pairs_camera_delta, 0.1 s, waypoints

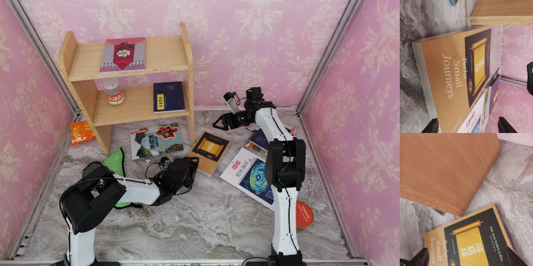R 85 -39 995, -75 17 64, 61 -18 77, 66. L -20 130 951, 44 -29 85, 23 -88 -42, 57. Camera 877, 0 -63 -78

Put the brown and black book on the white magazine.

R: position x=-3 y=+3 z=+10 rotation rx=+4.9 ry=-5.8 rz=-4.5 grip=+1 | L: position x=+1 y=-1 z=+0 rotation rx=-0.4 ry=+0.0 rz=-0.6 grip=+1
